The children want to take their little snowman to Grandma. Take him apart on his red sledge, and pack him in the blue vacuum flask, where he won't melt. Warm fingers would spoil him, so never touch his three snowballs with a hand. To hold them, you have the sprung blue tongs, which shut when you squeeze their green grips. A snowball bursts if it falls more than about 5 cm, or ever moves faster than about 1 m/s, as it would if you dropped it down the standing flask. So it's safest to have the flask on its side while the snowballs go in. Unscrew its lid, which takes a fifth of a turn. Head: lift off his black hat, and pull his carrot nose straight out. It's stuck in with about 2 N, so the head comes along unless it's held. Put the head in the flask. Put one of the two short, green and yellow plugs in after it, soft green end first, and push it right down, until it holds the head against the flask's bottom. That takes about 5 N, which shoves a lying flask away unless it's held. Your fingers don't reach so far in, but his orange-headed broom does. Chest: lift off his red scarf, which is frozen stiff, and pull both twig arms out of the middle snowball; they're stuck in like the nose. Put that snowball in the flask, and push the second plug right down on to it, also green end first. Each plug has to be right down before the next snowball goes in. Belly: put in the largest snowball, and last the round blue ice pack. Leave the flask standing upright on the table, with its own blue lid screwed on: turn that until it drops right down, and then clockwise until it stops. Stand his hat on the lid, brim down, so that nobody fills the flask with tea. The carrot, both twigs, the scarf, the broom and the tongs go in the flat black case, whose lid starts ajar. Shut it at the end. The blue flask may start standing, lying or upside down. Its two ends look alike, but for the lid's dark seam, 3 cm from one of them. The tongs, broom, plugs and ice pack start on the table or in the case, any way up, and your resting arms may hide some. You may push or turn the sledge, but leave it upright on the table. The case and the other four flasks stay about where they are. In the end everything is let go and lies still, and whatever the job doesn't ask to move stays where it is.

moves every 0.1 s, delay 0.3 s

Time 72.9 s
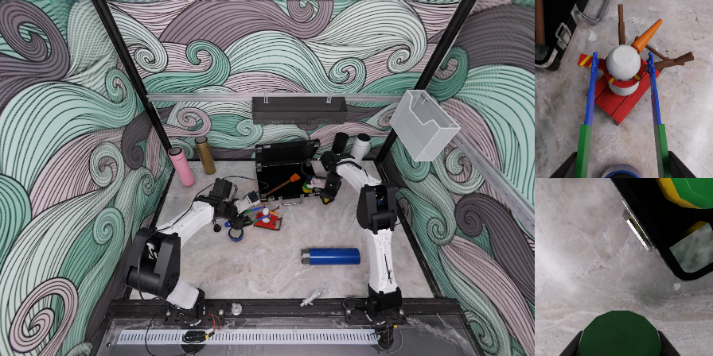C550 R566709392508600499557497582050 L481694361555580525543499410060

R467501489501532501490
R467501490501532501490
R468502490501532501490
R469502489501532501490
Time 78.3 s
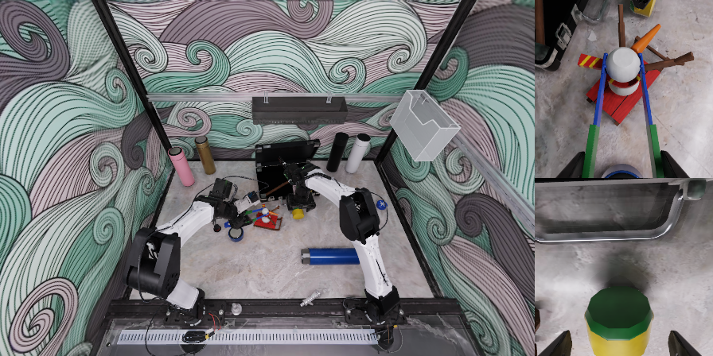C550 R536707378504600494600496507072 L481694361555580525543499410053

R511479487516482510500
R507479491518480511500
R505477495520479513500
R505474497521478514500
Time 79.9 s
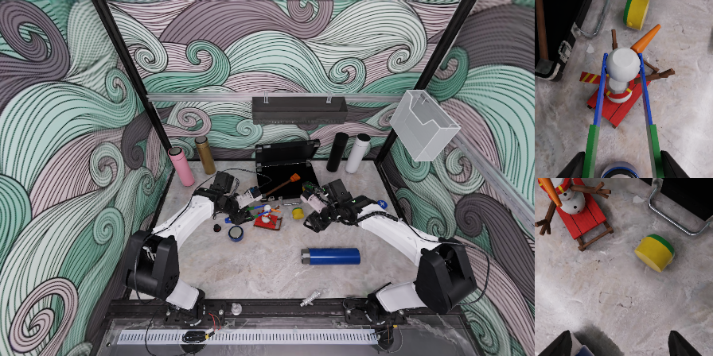C550 R540687355460586532569505572072 L486684360556580521536499407053

R481480501510490508500 L516505494499508498490
R484483499509491507500 L517505497500507498490
R485483499509492507500 L518502499502507497490
R487483500508493506500 L515499501503505497490
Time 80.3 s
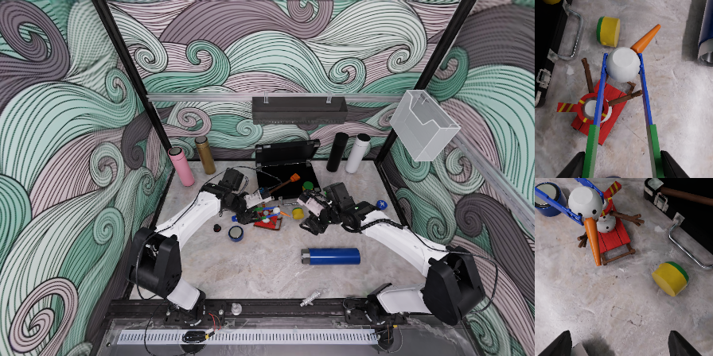C550 R536684354451580534560503580072 L492683357557581514527497404053

R488484501507494506500 L512498501502504497490
R489485502506495505500 L510500501501504497490
R489485502506496505500 L510502500501504498490
R490486502506496505500 L510503499500504498490
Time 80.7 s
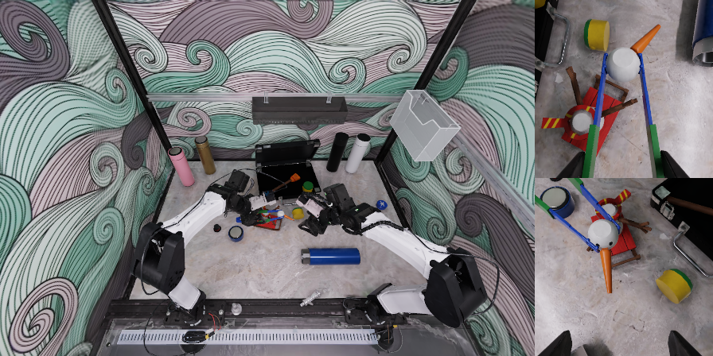C550 R535683353449579534557501582072 L496685356558581512522498402053

R490486502505496505500 L511503498500504498490
R492487502505497505500 L508502499500503498490
R494491501503498503500 L506500500
R496494501502499502500 L504498500
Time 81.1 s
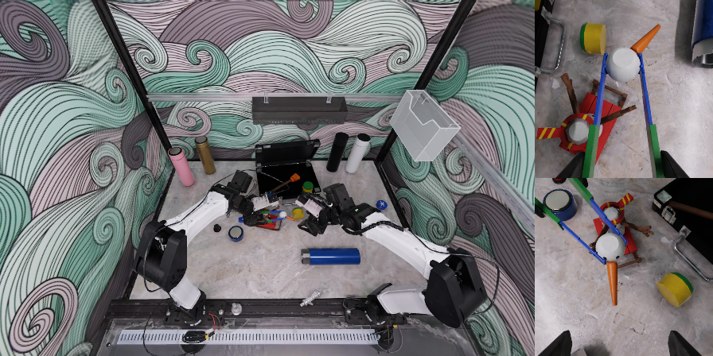C550 R534681353447577535556501583072 L498687356558581510520498402053

R498497501 L503498500
L503498499
L503498499
L503498499
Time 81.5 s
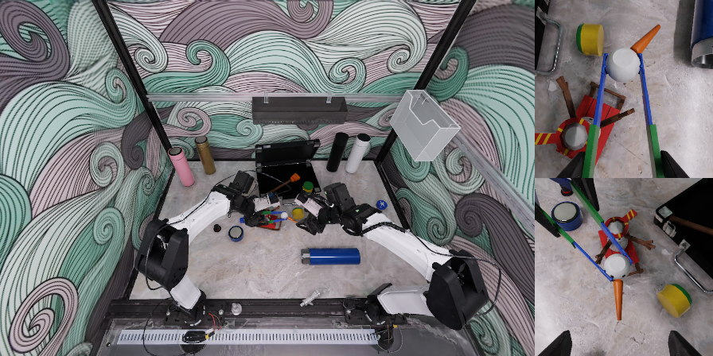C550 R532679353444574536554500584072 L499687356558581510519498402053

L502498499
L502499499
hold
hold
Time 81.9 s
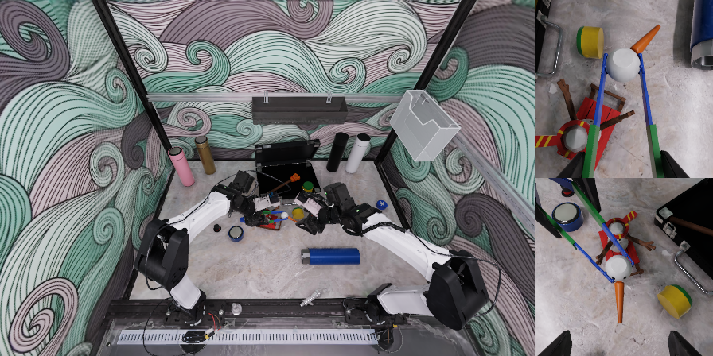C550 R532679353444574536554500584072 L499687356559580509518498402053

hold
hold
hold
R501502500
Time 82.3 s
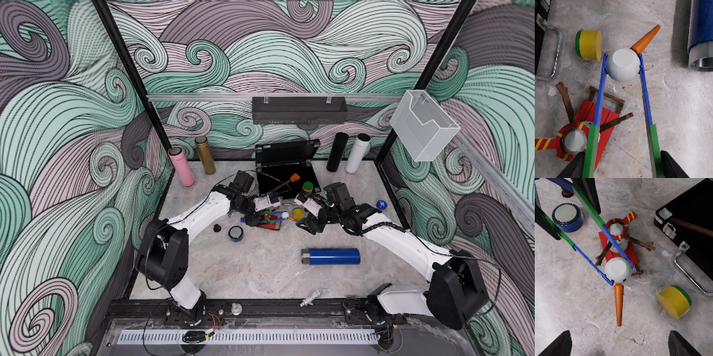C550 R532679353443574536554500584072 L499687356560580509518498402053

R501502500
R498507502500500503460
R494511504501499507460
R490518505501498507475
R488524504500498505500
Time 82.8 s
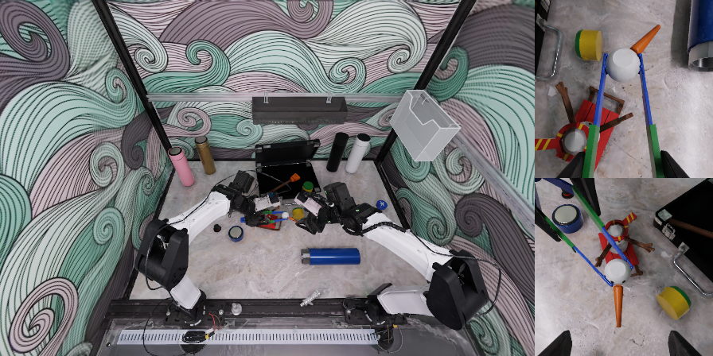C550 R532679353443574536554500584054 L500687356560580509518498402053

R488522504500499504500
R490517504500500503500
R491514502
R492514501
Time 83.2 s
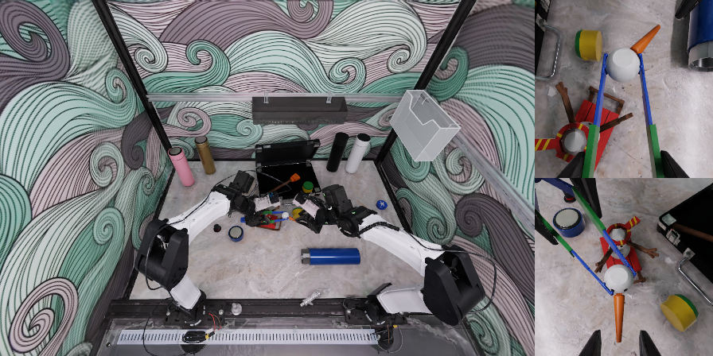C550 R529683355440571536552501585029 L500687356560580509518498402053

R494516500
R495517499
R495517499
R496516499
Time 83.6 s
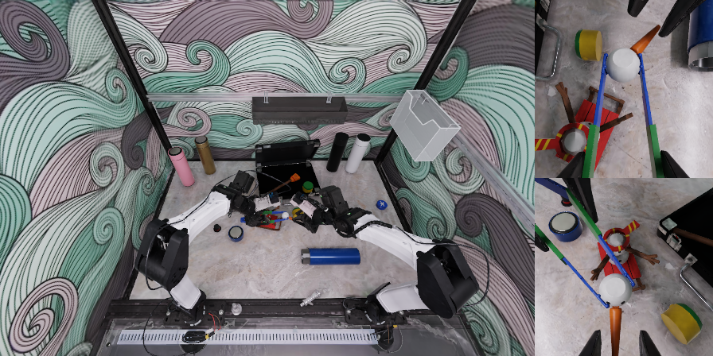C550 R527685357438569537552501585029 L500687356560580509518498402053

R497514498
R499512497
R500511496
R501511496
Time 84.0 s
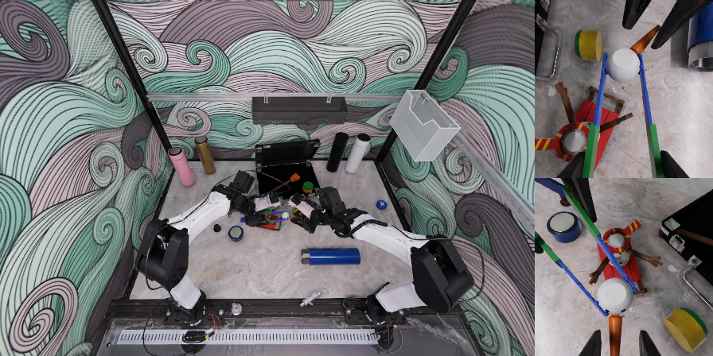C550 R525687357437569537552501586029 L500687356560580509518498402053

R501512496
R501512496
R501510497
R501506499
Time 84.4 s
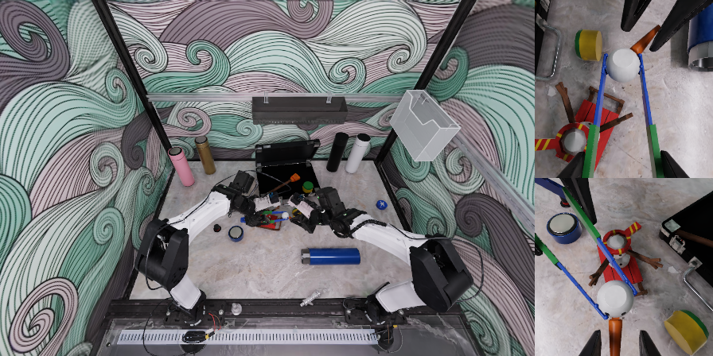C550 R525687357437568537552501586029 L500687356560580509518498402053

hold
hold
hold
hold
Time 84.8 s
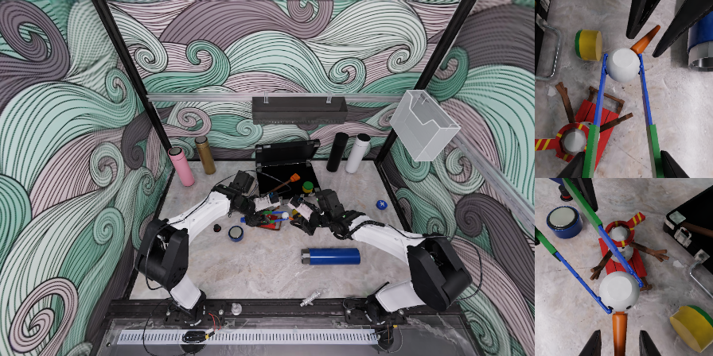C550 R525690356438569536552502585029 L500687356560580509518498402053

hold
R500501500500500500470
R500500499500500500470
R500500500500500500489
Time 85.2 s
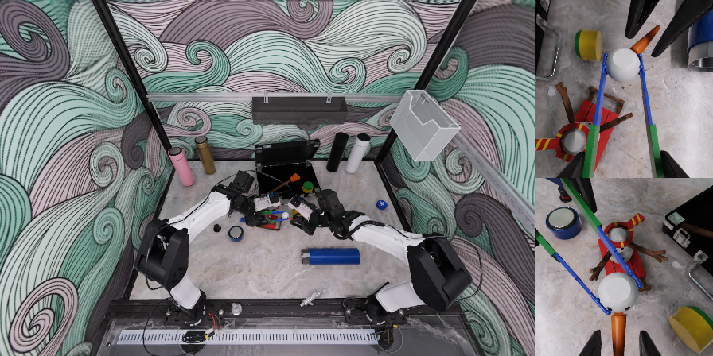C550 R525690357438569536552502585029 L500687356560580509518498402053

R500500500500500500493
R500500500500500500493
R500500500500500500493
R503500498500501499493
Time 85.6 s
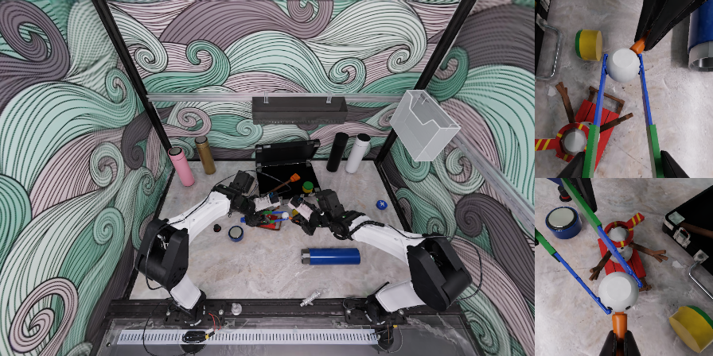C550 R525690357438569536552502585007 L500687356560580509518498402053

R506500497499502498493
R508500496499503496493
R511500495498503495493
R511500494498503496493
R511501493497503496493
R512502492497504495493
R514502494497504495493 L498499501
R517503495497505495493 L498500501
